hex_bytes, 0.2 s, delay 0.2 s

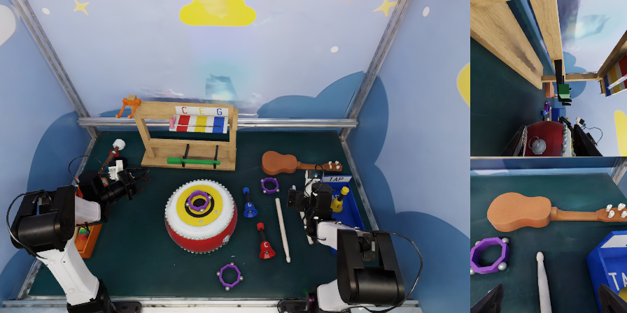R 259 812 508, 3 53 84, 100 -1 -3, 95. L -310 779 553, 72 16 68, 20 -98 2, 47. Camera 893, 1 77 64, 100 -1 0

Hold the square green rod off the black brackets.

8008008008008008000127E47FC8827B37BA7937F5
